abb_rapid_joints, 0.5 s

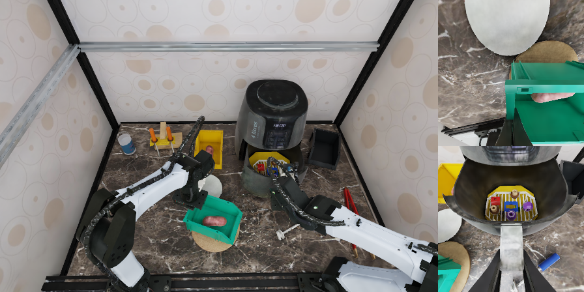R joints 45 65 42 -31 31 35, 267 -167 149, 71 -2 -70, -2 -100 0, 29. L joints -36 94 71 -68 0 -14, 233 141 109, -3 1 -100, -36 -93 0, 2. Camera -121 58 884, 63 -2 -78, -2 -100 1
T_ROB_R: MoveAbsJ [44.8,65.2,41.7,-30.5,30.6,34.6], vmax, fine, tool0;
T_ROB_R: g_MoveTo 29.3;
T_ROB_L: MoveAbsJ [-36.0,94.5,70.7,-67.6,0.1,-13.8], vmax, fine, tool0;
T_ROB_L: g_MoveTo 1.9;

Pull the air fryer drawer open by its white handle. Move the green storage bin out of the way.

T_ROB_R: MoveAbsJ [54.1,59.5,39.4,-40.3,35.4,44.4], vmax, fine, tool0;
T_ROB_R: g_MoveTo 0.0;
T_ROB_L: MoveAbsJ [-35.9,92.5,72.4,-69.7,0.1,-13.8], vmax, fine, tool0;
T_ROB_L: g_MoveTo 0.0;
